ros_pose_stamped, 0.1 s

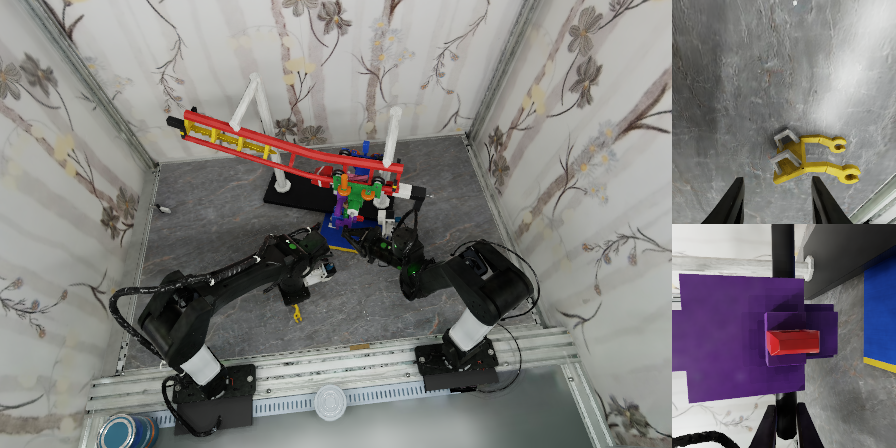R 322 -67 129, 63 76 -17, -7 -16 -98, 14. L 196 97 68, 2 9 -100, -96 -27 -5, 45. Camera -129 -4 961, 50 -3 -86, -10 -99 -2
right_pose: {position: {x: 0.3224, y: -0.0666, z: 0.1288}, orientation: {x: -0.725, y: 0.240, z: -0.236, w: 0.601}}
right_gripper: {position: 0.0139}
left_pose: {position: {x: 0.1958, y: 0.0969, z: 0.0681}, orientation: {x: -0.798, y: 0.601, z: 0.018, w: 0.043}}
left_gripper: {position: 0.0447}

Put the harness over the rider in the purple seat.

right_pose: {position: {x: 0.3224, y: -0.0667, z: 0.1285}, orientation: {x: -0.726, y: 0.241, z: -0.235, w: 0.600}}
right_gripper: {position: 0.0000}
left_pose: {position: {x: 0.1954, y: 0.0975, z: 0.0761}, orientation: {x: -0.711, y: 0.703, z: -0.011, w: -0.009}}
left_gripper: {position: 0.0452}
